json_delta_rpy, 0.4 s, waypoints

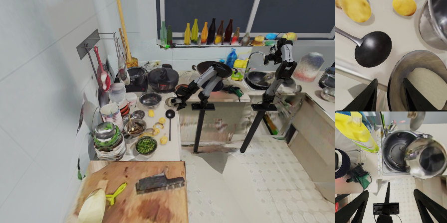R 268 -328 310, 45 -1 -89, -2 -100 0, 92. L -58 531 49, -4 56 -83, 86 43 25, 55. Camera -1185 580 1019, 74 2 -67, 2 -100 -1

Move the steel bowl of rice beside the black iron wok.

{"left": {"position": {"x": -0.2, "y": -0.1, "z": 0.0}, "rotation": {"roll": 0.0, "pitch": 0.1, "yaw": 0.0}, "grip": 0.16}}
